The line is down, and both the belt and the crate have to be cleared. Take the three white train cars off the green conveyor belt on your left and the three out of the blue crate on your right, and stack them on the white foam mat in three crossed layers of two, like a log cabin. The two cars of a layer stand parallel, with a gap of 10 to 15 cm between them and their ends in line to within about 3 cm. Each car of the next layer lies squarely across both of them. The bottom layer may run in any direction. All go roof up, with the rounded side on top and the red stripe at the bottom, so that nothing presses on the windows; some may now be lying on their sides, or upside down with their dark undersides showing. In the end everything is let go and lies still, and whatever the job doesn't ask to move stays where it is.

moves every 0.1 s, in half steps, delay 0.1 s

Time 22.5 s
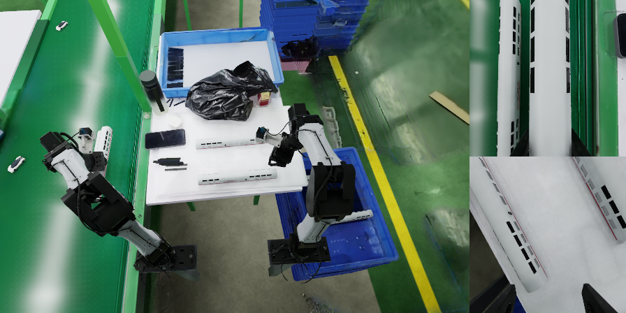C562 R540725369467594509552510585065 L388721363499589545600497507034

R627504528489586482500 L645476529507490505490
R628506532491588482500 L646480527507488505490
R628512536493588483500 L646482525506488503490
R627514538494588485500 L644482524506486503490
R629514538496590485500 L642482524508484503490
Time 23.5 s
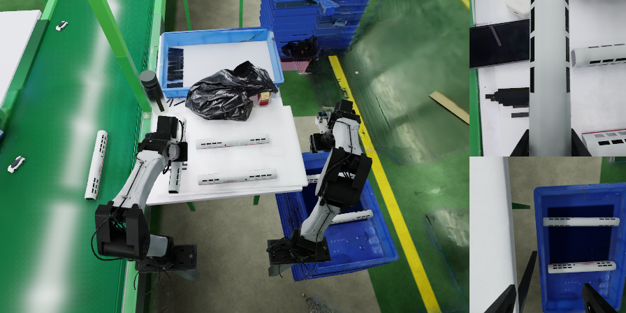C562 R585733380499598518600501499065 L454716370500589546600500500034

R622554535509592481500 L635494531506478503490
R612564533513592482500 L609510527506480503490
R608572534516594480500 L585520523506480503490
R598582531520594479500 L546524518506482503490
R589590527520596477500 L521522522508484501490
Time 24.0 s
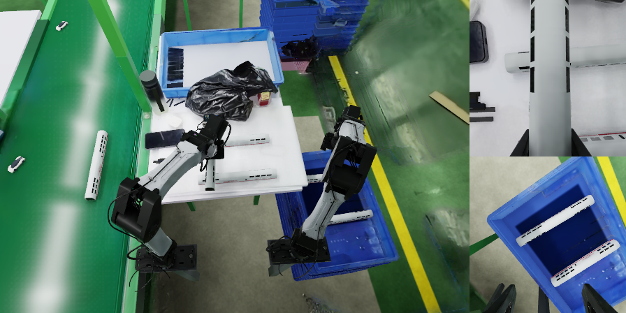C562 R602749385516597516585494448065 L479720372497590544600501504034

R576600521522596475500 L507508521510488502490
R565608513522596475500 L503500521510490502490
R550616506523594473500 L499500518508492501490
R542618505525594472500 L500502514506494503490
R530624505525584472500 L502502514506496503490
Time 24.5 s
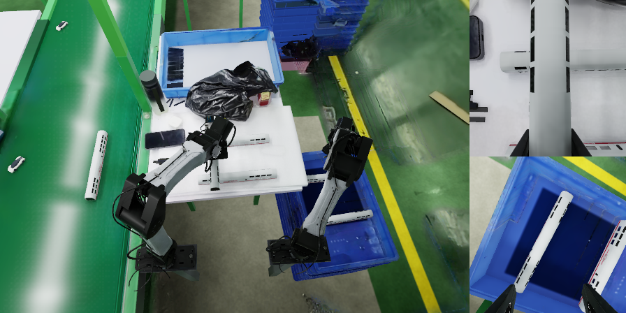C562 R611773387534594509546492411065 L479721373496589545600500508034

R524630504525578474500 L502502514506496503490
R526618504520560475500 L502500512506498503490
R529600511520546477500 L503496509
R530560515517530481500 L501494506
R528534517515520482500 L501496504
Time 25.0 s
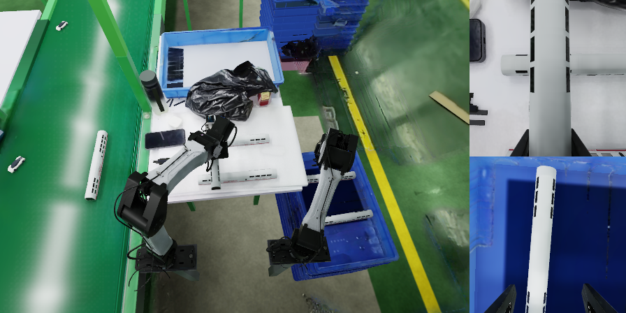C562 R611800385543590502514496401065 L479721375494588547600502510034

R524510514511514486500 L502496502
R521498510506510487500
R516496503504508489500
R513496496502506490500
R513498494499504492500
